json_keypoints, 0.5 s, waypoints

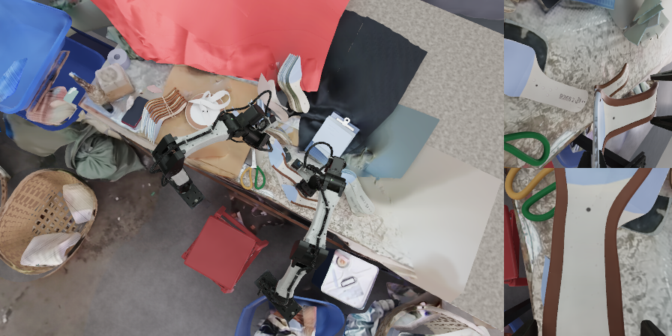R 377 -28 154, -13 48 -87, 99 15 -7, 67. L 365 147 179, 29 -68 -67, 9 -68 73, 2. Camera 75 -70 1344, 15 17 -97, 74 -67 0
{"right": {"points": [393.0, -86.1, 258.2, 334.5, -34.5, 157.3, 420.0, -21.9, 151.3]}, "left": {"points": [330.6, 229.1, 259.9, 366.3, 139.8, 187.3, 364.4, 154.7, 171.3]}}

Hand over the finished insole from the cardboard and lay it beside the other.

{"right": {"points": [388.5, -82.1, 279.2, 335.5, -27.7, 176.7, 421.5, -15.2, 175.7]}, "left": {"points": [340.1, 229.5, 257.0, 377.6, 143.4, 181.6, 375.8, 157.4, 167.5]}}
